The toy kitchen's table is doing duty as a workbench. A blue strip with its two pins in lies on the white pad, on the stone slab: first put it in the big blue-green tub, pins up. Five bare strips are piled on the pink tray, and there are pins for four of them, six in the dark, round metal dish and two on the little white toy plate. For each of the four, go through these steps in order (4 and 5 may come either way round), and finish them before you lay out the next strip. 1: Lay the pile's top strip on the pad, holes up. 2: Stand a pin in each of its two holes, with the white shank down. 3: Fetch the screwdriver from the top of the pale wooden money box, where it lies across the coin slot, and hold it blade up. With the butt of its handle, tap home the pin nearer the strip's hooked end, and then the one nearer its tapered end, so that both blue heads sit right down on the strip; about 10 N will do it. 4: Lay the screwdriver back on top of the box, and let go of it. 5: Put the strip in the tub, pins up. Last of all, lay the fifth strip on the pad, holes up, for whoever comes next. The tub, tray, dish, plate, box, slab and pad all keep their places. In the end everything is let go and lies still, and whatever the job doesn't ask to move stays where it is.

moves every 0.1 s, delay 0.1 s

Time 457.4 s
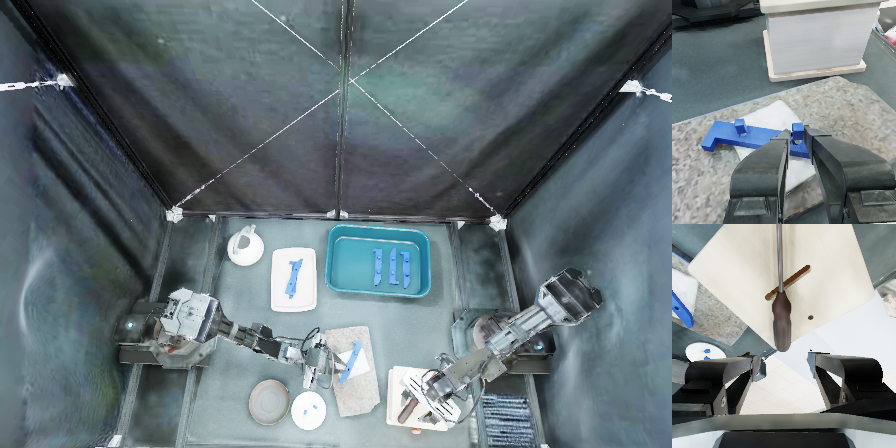C564 R556775251477594474425500566046 L517800281592535483481501402008

L504497501
L503498501
hold
hold
hold
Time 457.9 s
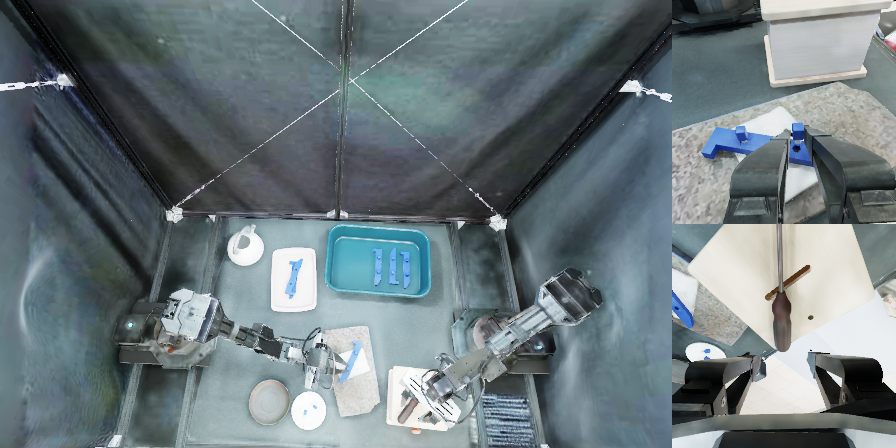C564 R556775251477594474425500566046 L518799281592534483481502402008

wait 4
L500503500
L500506500
L500508499
L500506500
L500503500
hold
